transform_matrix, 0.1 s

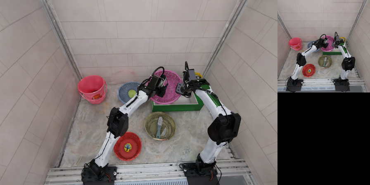R 452 -237 224, 52 9 -85, 29 92 27, 12. L 485 -130 204, 52 -61 -60, 66 73 -17, 26. Camera -126 82 909, 65 -3 -76, -4 -100 1
right matrix: -0.807 0.289 0.516 0.452 0.387 0.918 0.091 -0.237 -0.447 0.273 -0.852 0.224; gripper: 0.012
left matrix: -0.539 0.659 0.524 0.485 0.307 0.733 -0.607 -0.130 -0.784 -0.166 -0.598 0.204; gripper: 0.026

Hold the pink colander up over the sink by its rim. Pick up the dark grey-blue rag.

right matrix: -0.812 0.293 0.504 0.451 0.386 0.918 0.088 -0.237 -0.437 0.266 -0.859 0.219; gripper: 0.000
left matrix: -0.510 0.682 0.524 0.487 0.306 0.713 -0.631 -0.137 -0.804 -0.162 -0.573 0.206; gripper: 0.000
